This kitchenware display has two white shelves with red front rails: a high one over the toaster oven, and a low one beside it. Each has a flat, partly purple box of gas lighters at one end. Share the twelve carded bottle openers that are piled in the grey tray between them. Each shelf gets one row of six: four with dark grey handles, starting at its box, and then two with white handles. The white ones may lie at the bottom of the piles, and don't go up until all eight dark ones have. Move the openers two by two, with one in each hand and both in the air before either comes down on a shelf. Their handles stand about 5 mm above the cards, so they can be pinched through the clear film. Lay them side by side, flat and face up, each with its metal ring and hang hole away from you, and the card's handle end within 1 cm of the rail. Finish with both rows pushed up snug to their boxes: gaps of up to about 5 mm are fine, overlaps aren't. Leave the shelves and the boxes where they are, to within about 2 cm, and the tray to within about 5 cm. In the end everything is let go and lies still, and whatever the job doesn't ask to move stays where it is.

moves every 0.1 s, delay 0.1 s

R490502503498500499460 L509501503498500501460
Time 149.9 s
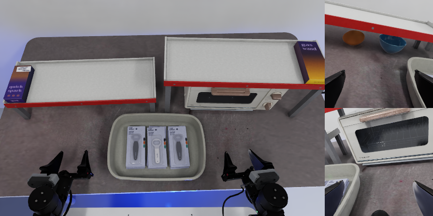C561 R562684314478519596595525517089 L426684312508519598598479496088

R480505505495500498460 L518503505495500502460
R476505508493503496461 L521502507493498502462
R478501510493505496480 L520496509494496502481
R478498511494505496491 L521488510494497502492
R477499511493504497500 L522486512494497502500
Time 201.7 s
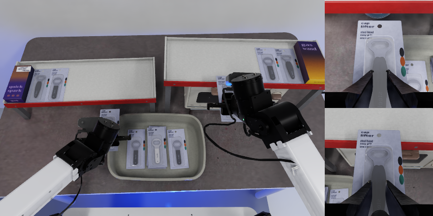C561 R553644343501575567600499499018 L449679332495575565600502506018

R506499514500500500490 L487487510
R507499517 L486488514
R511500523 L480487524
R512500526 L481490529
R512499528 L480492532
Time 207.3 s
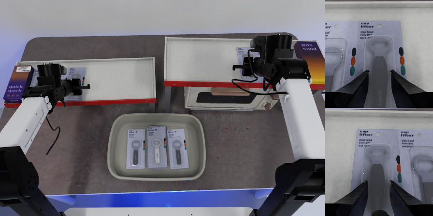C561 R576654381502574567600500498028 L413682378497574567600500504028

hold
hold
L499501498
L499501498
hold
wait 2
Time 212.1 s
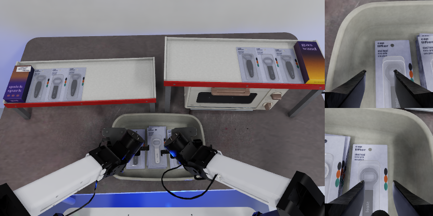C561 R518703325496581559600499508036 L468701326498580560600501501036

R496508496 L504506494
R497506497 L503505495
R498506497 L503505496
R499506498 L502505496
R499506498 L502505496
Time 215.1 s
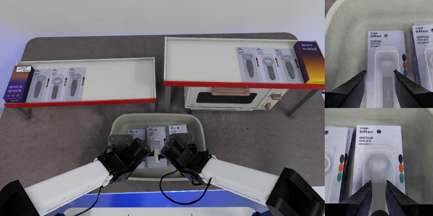C561 R518704324496580560600499508018 L471704324497580561600501502036

R508475502
R507470504
R505476503
R505482502
R503484502 L503503500
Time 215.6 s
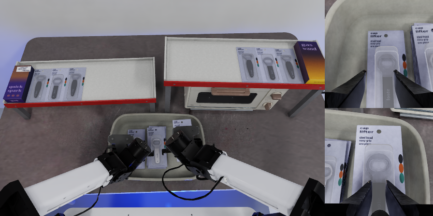C561 R521694326496580559600499508018 L471704324497580561600501502036

R502486502 L505506500
R501488502 L506506500
R501489502 L505505501
R501489502500501501490 L505505501
R501489502 L505504501
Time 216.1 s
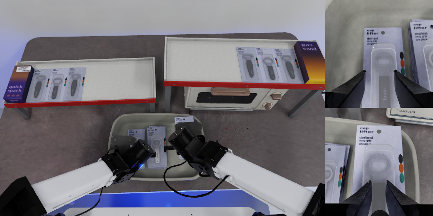C561 R522690326497581559600498508018 L472706323497580560600502502036

R501489502 L506504501
R500492501 L504502501
R499495501 L503500502
R498496501 L502499502
R498496501 L502499502
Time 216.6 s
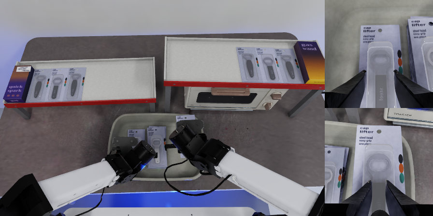C561 R523688326497581559600498507018 L474708323497580560600502502036

R498496501 L501499501
R498496501 L501498501
R498497501
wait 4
R503493501 L500511500
R505486502 L500521501
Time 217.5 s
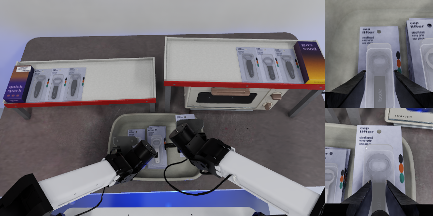C561 R522686327496581559600499507018 L474708324497579561600501502036

R508480503 L499522500
R509480502 L500516500
R509480502 L501509501
R509480502 L500507500
R509480502 L499504499500499500464
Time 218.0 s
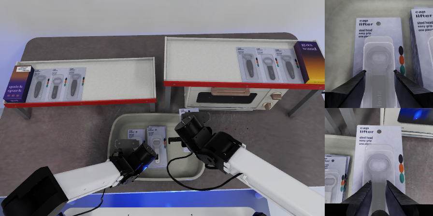C561 R526676329496580560600500507018 L474714324497579561600501502036

R509481501 L499504499499499500464
R509481501 L498503499499500501478
R509480502 L499502498499500501484
R512472503500501499490 L498480499499500501484
R515464504 L496457499499500501484
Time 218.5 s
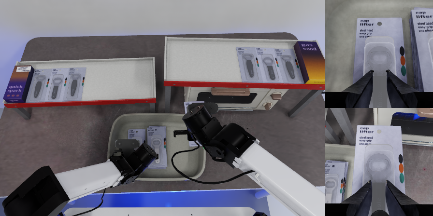C561 R530665330496580560600500506018 L474713324496580561600502503017

R518460506499502499490 L490443505
R519462507 L482445507
R516473508498501498490 L479461507497501502490
R513483508 L482473506497502501490
R510489511499500498490 L483480507498502501490
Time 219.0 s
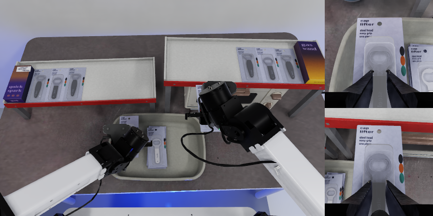C561 R537647335499580560600500502018 L467688328496579561600501505017

R510490514 L484479508
R511492519500500500490 L482477512
R512495523499501500490 L480476514
R511497525 L478475515
R507499517 L487483510
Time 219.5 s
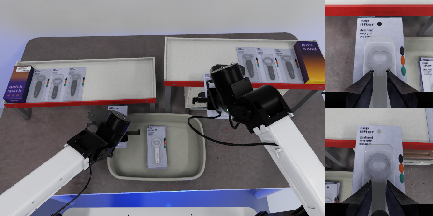C561 R542644345500580560600500499018 L457677335496579561600501506017

R506500515 L489487511
R506500517500500500490 L488489515
R508501521 L485488521
R507502522 L486490523
R508501525 L487494528
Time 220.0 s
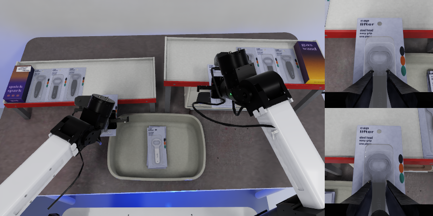C561 R546644354501580559600500498018 L449672344495580560600502506017

R509500527501500500490 L487496533
R510500528 L487498535
R506501519 L493497525
R506503519 L493498526
R507503523 L492498531
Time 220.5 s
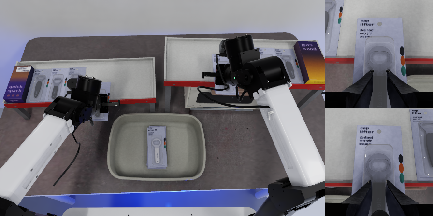C561 R549644363501580560600500498018 L444671355496580560600502505017

R510504528 L487500537500501499490
R506504519 L493500526
R506506517 L493503524
R506507518 L493505525
R507509520 L491506527
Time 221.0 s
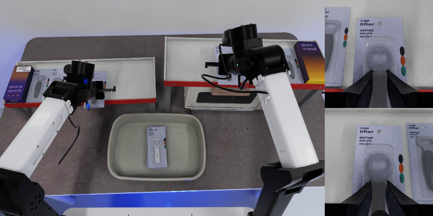C561 R553645374501580560600501497018 L437673369495581559600502506017

R505509516 L494505523
R504506513 L497502519502502499490
R503505511 L498503515
R502506508 L499504513
R502507507 L500504511
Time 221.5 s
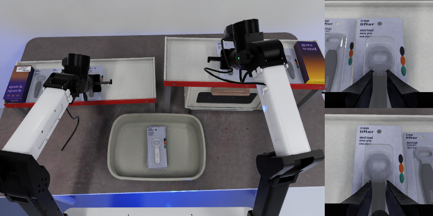C561 R555648379501580560600500497018 L434675376495581559600502506017

R502506507 L499503510
R501505507 L500502510
R501504507 L500503510
R501504508 L500503510
R501504506 L501502508
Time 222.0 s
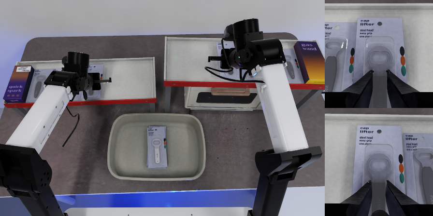C561 R556649381501580560600500498018 L433677379495581559600502506017

R500503504 L502500505
R499502503 L503500503
R499502503 L503499503
R499502502 L503499503
R499503502 L503500503
R499503502 L502500503
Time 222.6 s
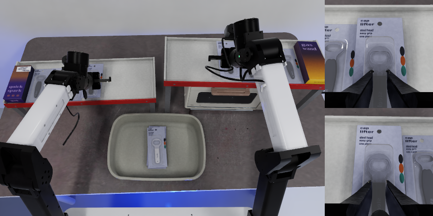C561 R556649382501580560600500498018 L433677380496580560600501505017

R500502501
hold
hold
hold
hold
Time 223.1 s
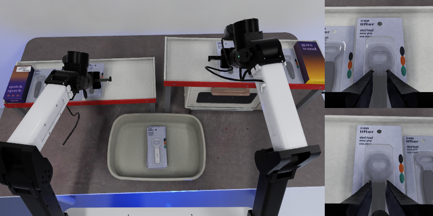C561 R556650382501580560600500498018 L433677380497580560600501505017

hold
R502508500 L498508501
R504514500501500499490 L497514501501500500490
R503511501 L497515500
R501504501 L498512499
R502504499 L499509499
R502503498 L499508497
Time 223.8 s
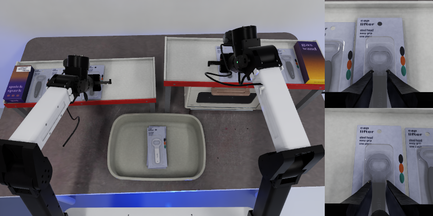C561 R557655382501579561600500499018 L432682381496579561600501505017

R502503498 L499505497
R504504497 L497503496
R505504496 L496504495
R506504495 L495504494
R506503494 L495503494
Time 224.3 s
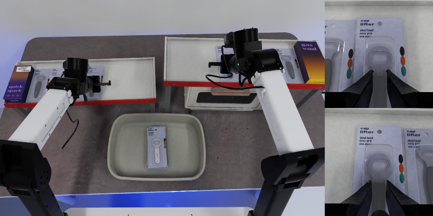C561 R558655381501578562600500499018 L431683380497579562600500504018

R504502495 L497503495
R503503496 L498503496
R502502497498500500514 L499503496499500500514
R502502497498500500512 L499503496499500500512
R501499497498500500510 L499499496499500500509
